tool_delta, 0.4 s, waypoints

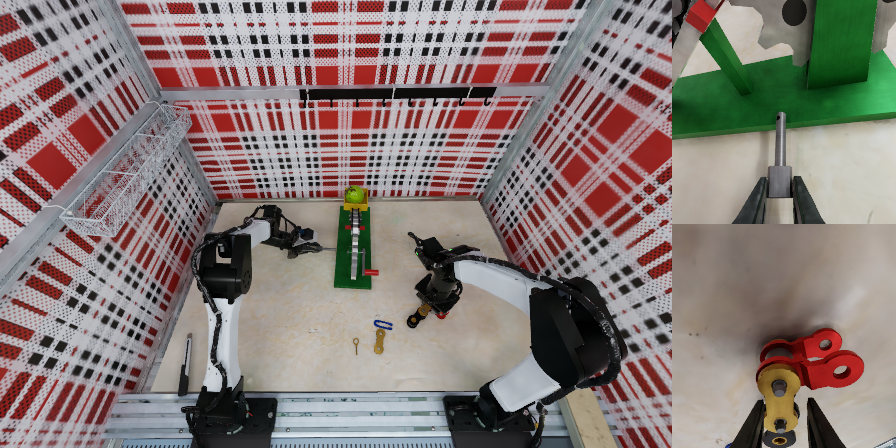R 270 756 310, 2 100 -3, 63 -4 -77, 29. L -79 759 524, 87 48 7, -6 25 -97, 18. Camera 806, -1 77 64, 100 1 0

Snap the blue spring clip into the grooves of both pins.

R405477472503501453498 L500500500500500500485
